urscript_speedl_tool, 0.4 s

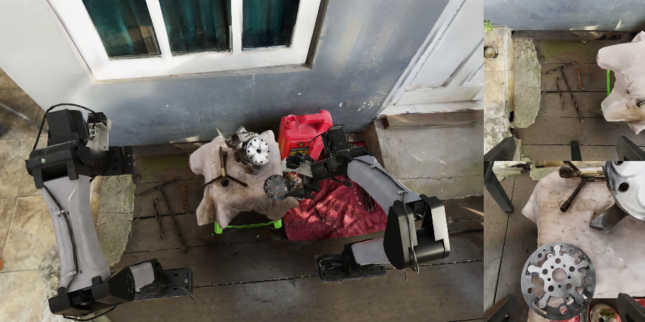R 127 822 362, -78 63 1, 1 -1 100, 92. L -346 641 339, -5 88 46, 100 1 9, 92. Camera 862, -2 88 47, 100 2 0

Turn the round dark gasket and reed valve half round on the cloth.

speedl(in_tool([-0.007, -0.002, -0.042, -0.01, -0.03, -0.01]), a=5) # right
rq_move(0) # right
speedl(in_tool([0.000, 0.000, 0.000, 0.00, 0.00, 0.00]), a=5) # left
rq_move(0) # left
